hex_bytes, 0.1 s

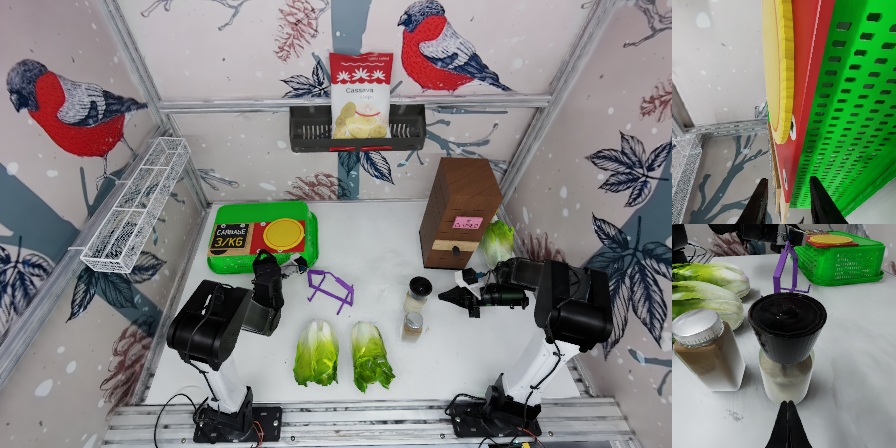R 294 797 419, -93 34 15, 16 1 99, 0. L -226 775 546, -30 20 93, 6 98 -19, 28. Camera 884, -1 75 66, 100 1 0

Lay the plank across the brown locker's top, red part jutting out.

800800800800800800FFF7F88038208027ED7F4B18
